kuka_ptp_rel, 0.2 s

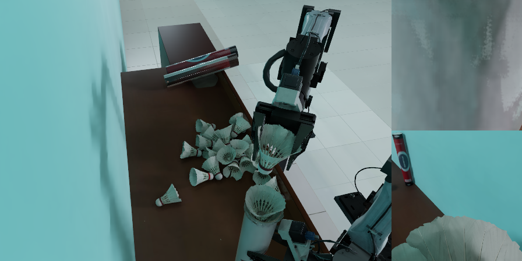R joints 52 107 103 -7 -2 0, 356 233 513, 58 79 -19, 80 -59 -1, 54. L joints 30 107 24 69 72 13, 346 248 250, 74 -67 -7, -67 -74 2, 66. Camera 552 524 875, -17 -72 -68, -97 23 0

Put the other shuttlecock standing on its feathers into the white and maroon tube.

R: PTP_REL {A1 0.30, A2 0.50, A3 0.14, A4 0.93, A5 -0.18, A6 -0.10}
R: GRIP(49.2)
L: GRIP(59.3)
